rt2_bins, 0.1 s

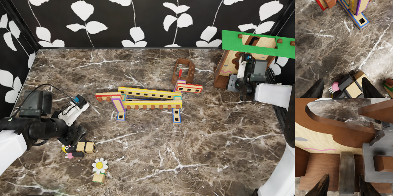R 503 -371 41, 69 -13 -71, -19 -98 -1, 49. L 264 248 95, 39 -30 -87, -61 -79 -1, 62. Camera 1 5 712, 53 1 -85, 0 -100 -1

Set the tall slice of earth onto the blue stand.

0 128 128 128 128 128 128 130 128 128 128 128 128 128 79
